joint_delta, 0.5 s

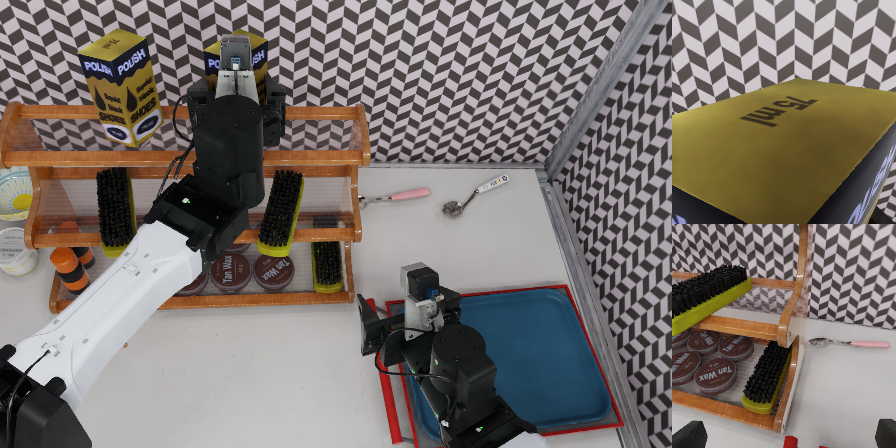R joints 25 71 27 29 9 2, 362 -167 185, 93 25 -27, 27 -96 0, 92. L joints -33 123 118 3 -36 1, 581 44 373, 100 4 -5, 4 -100 -3, 69. Camera 9 -3 895, 55 -11 -83, -6 -99 9

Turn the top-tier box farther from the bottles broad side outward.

R500500500500500500501 L569434423530844503495
